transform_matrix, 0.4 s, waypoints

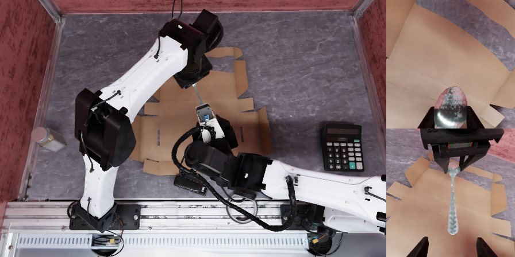R 244 6 149, 84 19 -50, 31 -94 16, 52. L 396 51 122, 20 -2 -98, 53 -84 13, 35. Camera 19 38 786, 31 1 -95, 0 -100 -2
right matrix: 0.440 0.309 0.843 0.244 0.293 -0.937 0.191 0.006 0.849 0.163 -0.502 0.149; gripper: 0.052
left matrix: 0.823 0.529 0.205 0.396 0.544 -0.839 -0.021 0.051 0.161 0.128 -0.979 0.122; gripper: 0.035

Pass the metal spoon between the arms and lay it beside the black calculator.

right matrix: 0.435 0.302 0.848 0.245 0.291 -0.939 0.185 0.007 0.852 0.166 -0.496 0.150; gripper: 0.050
left matrix: 0.814 0.525 0.247 0.399 0.551 -0.833 -0.046 0.050 0.182 0.174 -0.968 0.137; gripper: 0.000
